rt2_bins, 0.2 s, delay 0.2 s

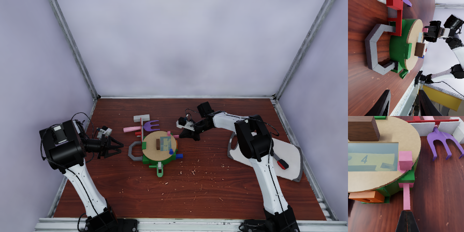R 430 30 30, -5 81 -59, 100 6 0, 0. L 314 317 98, 16 -89 -43, 14 -41 90, 41. Camera -155 47 862, 66 2 -75, 1 -100 -2

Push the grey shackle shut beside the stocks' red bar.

0 128 122 139 128 128 128 255 129 128 128 128 128 128 144
